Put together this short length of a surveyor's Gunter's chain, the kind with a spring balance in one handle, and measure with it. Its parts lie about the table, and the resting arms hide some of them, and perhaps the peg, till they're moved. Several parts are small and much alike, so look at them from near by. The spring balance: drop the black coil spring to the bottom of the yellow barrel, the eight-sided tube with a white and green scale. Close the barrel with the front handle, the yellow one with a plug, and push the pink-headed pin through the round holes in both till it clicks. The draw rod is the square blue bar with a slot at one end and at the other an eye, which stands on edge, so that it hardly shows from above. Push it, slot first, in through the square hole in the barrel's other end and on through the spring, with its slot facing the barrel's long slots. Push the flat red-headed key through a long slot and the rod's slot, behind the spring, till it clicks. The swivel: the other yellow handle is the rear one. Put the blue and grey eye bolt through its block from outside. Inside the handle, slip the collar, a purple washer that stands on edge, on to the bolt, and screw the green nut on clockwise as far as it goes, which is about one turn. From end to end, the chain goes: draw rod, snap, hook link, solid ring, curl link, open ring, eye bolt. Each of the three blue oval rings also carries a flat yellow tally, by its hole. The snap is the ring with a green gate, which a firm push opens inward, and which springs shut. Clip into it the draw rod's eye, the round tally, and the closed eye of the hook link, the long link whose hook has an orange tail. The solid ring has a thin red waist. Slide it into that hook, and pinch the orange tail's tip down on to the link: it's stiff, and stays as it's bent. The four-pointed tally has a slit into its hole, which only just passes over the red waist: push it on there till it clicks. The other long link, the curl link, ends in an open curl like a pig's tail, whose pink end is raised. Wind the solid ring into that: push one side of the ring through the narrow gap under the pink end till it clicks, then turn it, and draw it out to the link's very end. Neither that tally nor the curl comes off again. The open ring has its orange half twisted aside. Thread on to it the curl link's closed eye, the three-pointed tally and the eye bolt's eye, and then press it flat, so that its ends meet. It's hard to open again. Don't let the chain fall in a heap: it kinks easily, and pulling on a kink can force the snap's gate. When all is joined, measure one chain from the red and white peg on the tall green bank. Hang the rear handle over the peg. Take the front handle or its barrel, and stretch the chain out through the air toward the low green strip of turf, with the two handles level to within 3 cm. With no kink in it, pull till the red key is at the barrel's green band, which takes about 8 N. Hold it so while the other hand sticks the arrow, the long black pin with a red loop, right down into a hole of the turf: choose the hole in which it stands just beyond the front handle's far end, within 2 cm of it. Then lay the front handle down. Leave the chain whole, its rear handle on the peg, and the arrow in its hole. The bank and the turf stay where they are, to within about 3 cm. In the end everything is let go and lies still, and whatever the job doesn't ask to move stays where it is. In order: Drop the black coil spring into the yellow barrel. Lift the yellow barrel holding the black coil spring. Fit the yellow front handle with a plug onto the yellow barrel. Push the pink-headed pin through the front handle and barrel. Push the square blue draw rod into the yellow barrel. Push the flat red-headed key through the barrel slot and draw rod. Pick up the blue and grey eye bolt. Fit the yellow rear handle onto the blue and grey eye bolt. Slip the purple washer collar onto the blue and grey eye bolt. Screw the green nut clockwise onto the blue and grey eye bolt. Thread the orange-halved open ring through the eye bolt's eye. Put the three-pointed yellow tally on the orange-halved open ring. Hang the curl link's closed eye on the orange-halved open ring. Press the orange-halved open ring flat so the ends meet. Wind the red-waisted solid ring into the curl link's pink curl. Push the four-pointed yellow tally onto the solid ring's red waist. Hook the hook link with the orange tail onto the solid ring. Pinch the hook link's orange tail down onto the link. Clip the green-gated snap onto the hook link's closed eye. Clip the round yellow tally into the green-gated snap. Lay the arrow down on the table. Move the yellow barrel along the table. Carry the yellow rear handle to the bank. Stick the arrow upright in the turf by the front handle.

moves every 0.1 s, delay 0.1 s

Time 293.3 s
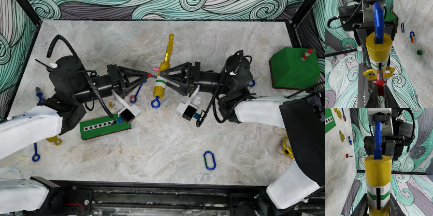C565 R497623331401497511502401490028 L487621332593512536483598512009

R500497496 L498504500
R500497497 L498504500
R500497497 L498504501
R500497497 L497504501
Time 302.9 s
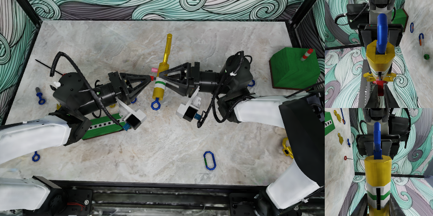C565 R497622330400496508503401488028 L490622330591500541495599511009

R496497502 L511504481498510501491
R496497502 L511504481498510501491
R496497502 L511504481498510501491
R496497502 L511504480498510501491
R496497502 L511504481498510501491
R496497502 L511504481498510501491
R496497502 L511504481498510501491
R496497502 L511504481498510501491
R500500500 L500500500500500500491
hold
hold
hold
hold
L500500500
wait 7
R500500500
hold
hold
hold
hold
hold
hold
R502500500
R505500499
R506501499
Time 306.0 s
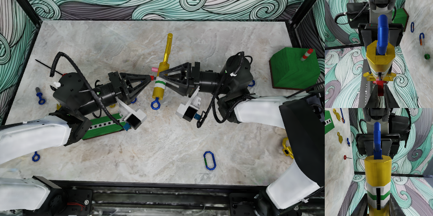C565 R497621330401495509503401488028 L490621330591499541496599511009

R508501499
R510501499
R511501500
R511500500 L499500502
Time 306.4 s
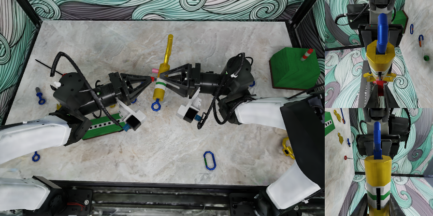C565 R497622329401496509503401488028 L490622329592500539496599511009

R509500500 L498499503
R508500500 L498499503
R508500500 L498499504501497500491
R508500501 L498499504501497500491
R508500501 L498499504501497500491
R508500501 L498500504500497500491
R508500501 L498499504501497500491
R508500500 L498499504501497500491
